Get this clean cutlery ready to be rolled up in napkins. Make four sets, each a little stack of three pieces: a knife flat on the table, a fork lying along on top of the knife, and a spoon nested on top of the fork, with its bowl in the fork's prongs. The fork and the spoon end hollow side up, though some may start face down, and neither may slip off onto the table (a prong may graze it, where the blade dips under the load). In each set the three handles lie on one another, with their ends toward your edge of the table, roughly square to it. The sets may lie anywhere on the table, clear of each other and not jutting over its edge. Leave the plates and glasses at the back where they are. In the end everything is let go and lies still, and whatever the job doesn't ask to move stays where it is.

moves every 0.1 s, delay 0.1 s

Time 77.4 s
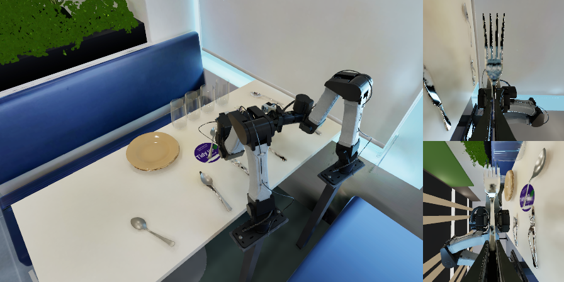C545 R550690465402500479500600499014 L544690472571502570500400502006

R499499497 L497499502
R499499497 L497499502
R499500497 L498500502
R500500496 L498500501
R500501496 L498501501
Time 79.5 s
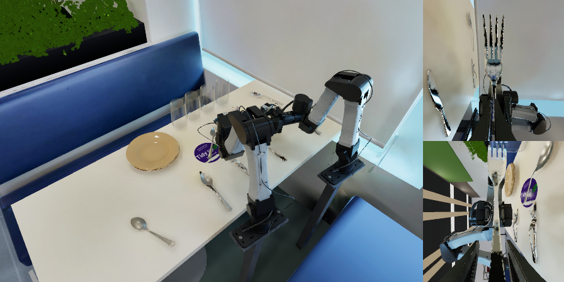C545 R550690464403500475500600500045 L543691474568502573500400504006

R533501512501502500500 L494495489
R537504509 L484496482
R525507514503498498500 L480506493495497500495
R512508519505499496500 L482516506489494499495
R498505524509500497500 L491513509492495500495
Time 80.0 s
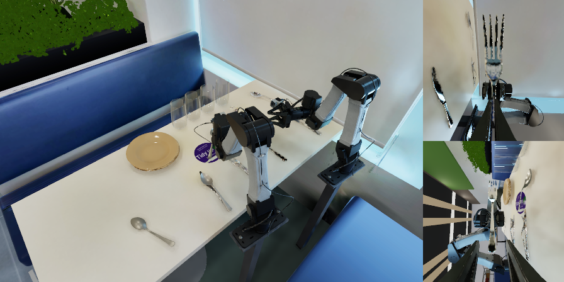C545 R561692475401504484504600497045 L539692471569506572498401511006

R490497532515502500500 L492502508500496503495
R487498535515503500500 L494499506501496503495
R486504538513505498500 L495500504500496501495
R486510541511506497500 L494505517495493501495
R486512542511507496500 L493512529490491501495
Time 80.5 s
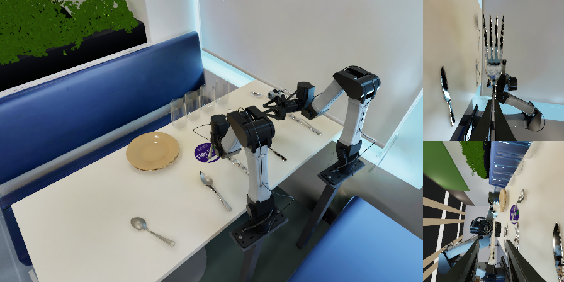C545 R556690489401508490506599514045 L538693473568509573499401514006

R487513543511507495500 L495517537487489503495
R488513543511507494500 L499521539485489506495
R489513544513507494500 L501530536482489508495
R490513544513507493500 L500534534481490510495
R491515545513506492500 L501537528480491512495
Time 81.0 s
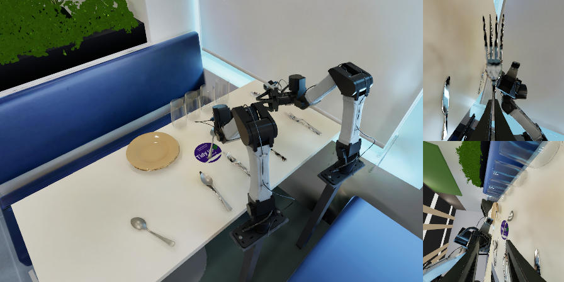C545 R551692506401516502516595525045 L539699486559530575501407537006

R491516545513506491500 L502539522479492514495
R492516545514506490500 L504537514480494515495
R493516545515505490500 L504535510481496516495
R495517546515504488496 L504534505480498517495
R497518546515504487500 L504533501480499518495
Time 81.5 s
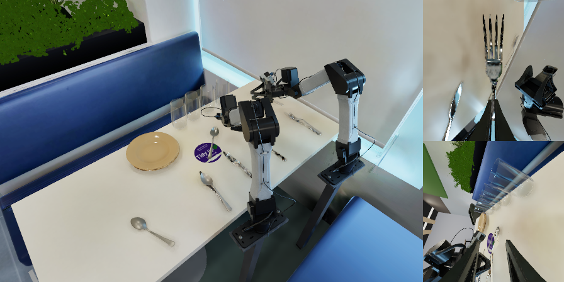C545 R549695524405529512531587538044 L543708490549560564513423563006

R499519546517503485500 L504530497481500518495
R501519545517502483500 L504528493481502518495
R504521546518500482500 L503526489481503519495
R505521546518499481500 L502524487482504519495
R509522543518498479500 L502521484482505519495
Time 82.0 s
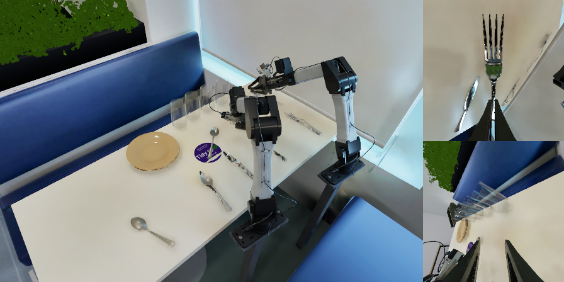C545 R550698541414546522551570551042 L547712485537583543530446579006

R511522539517496478500 L501520482482506519495
R514521534516494477500 L499517483484506517495
R516520531516492477500 L497515485486506516495
R518521527514491477500 L496513485487506515495
R519521525513490477500 L497513485487506514495
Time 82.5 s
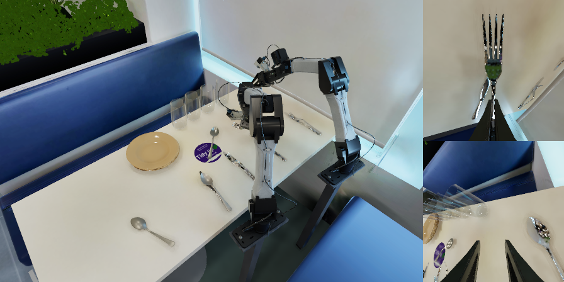C545 R556701553430566527564542564042 L548711478524594523546468583006

R521521521512488477500 L498512483486507514495
R523521518510487477500 L498511482486507514495
R525521514509486478500 L498512482486508514495
R525520512508485478500 L499513482486508514495
R527521508506484478500 L500518485488507512495
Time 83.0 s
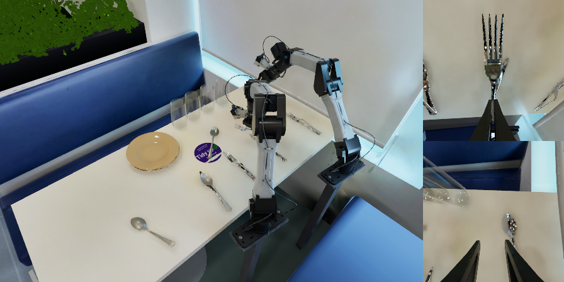C545 R566703558448582525562515577042 L550709471512599507558487581006

R527522507505484478500 L502522488490506511495
R526531507502486480500 L501523491492504508495
R525540508500488482500 L501523493493503506495
R518548507497492487500 L500522493494502505495
R512549505495496492500 L500523492493501505495
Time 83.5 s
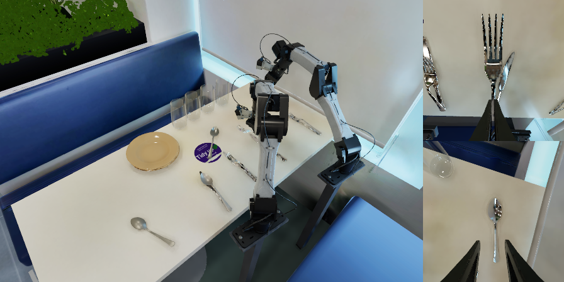C545 R577709560466592522550498586042 L552711469506600503563494577006

R506544502495498495500 L500524492493501504495
R503535500495499498500 L500524492493501504495
R500530500496500499500 L499524492493501504495
R499532499496500500500 L500524492493501504495
R500536497495500500500 L500524492494500504495
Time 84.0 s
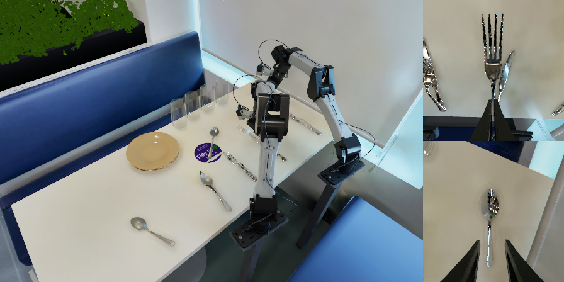C545 R578714562469593522549495587042 L552712469506600502564495576006

R501538493493500499500 L499524492494500504495
R501533494493500499500 L499523490493500504495
R500531495494501500500 L499523490493500504495
R500533496495501500500 L499523491493500504495
R500532495494501500500 L498523490493500504495
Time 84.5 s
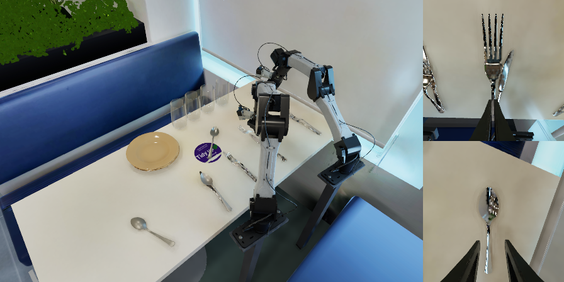C545 R578719562470593521548496587042 L553712469505600502565495576006

R501528492493501499500 L498523491493500504495
R500524493494501500500 L498523491493500504495
R501524494494501500500 L498523491493500504495
R501525493494501500500 L498519492494499503495
R500524493494501500500 L498510495497499502495
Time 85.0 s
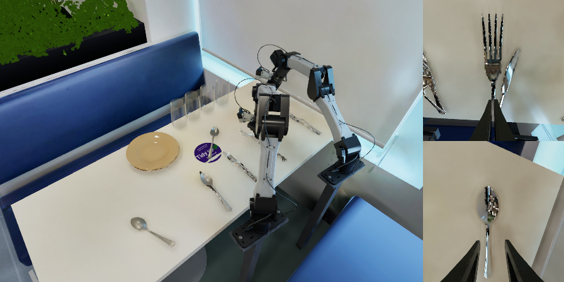C545 R579720562470593521548496587042 L553717467503600497566501575006

R500523494494501500500 L499502499
R499516496496500500500
R499509497
R498500499
R498497499
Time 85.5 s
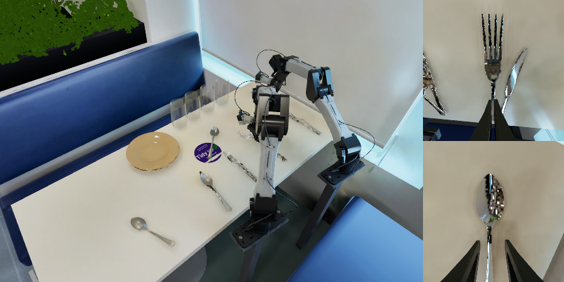C545 R579727560471594516548500588042 L552718466502600496565502576006

R498497500
R499497500
R499497500
R500497501
R500497500
R500497500
R500497501
R500497501
R500497501
R500497501 L514503498502503500495
R500497501 L527507495503506501495
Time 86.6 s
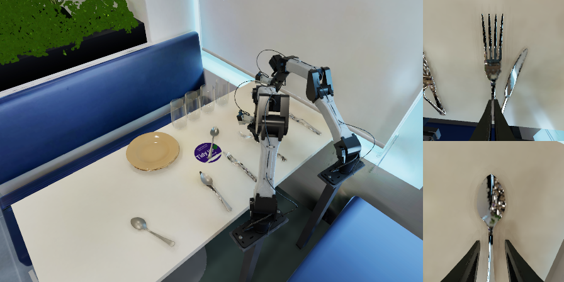C545 R579727560471594516548501587042 L553718467502600497565501576006

R500497501 L533508491503508501495
R500497501 L529502492503507501495
R500497501 L515496496504504501495
R500497501 L510494498505502501495
R500497501 L509494497505502501495
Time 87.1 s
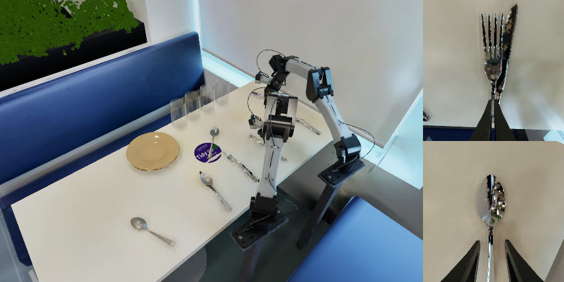C545 R579727560471594516548501587042 L565724464500600499573501569005

R500497501 L511495495504502501495
R500497501 L511496494504502500495
R500498501 L508497495503502500495
R500498501 L506498495
R500498501 L506499495502502500495
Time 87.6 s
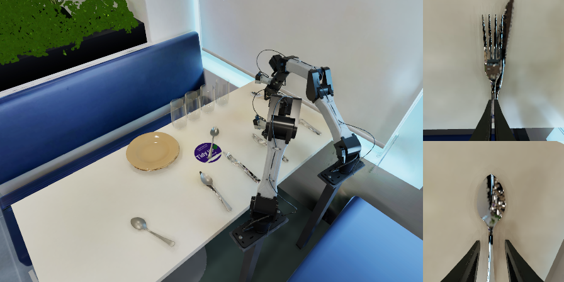C545 R579727560471594516548501587042 L569724463500600503575498566005

R500498501 L504501495
R500498501 L502503494503501500495
R500498501 L500503494
R500498501 L499503494
R499498501 L499503495
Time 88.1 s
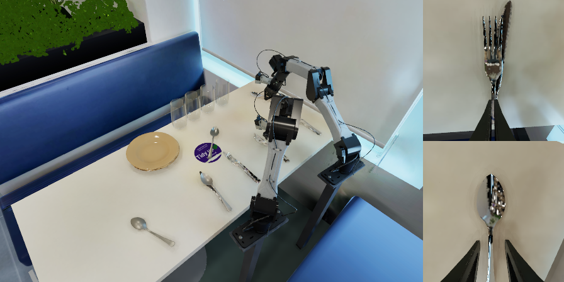C545 R579727560471594516549501587042 L570724462501600507575494565005

R499498501 L499503495
R500498500 L499503495
L499503495
L499503495
L499503495
L499503496
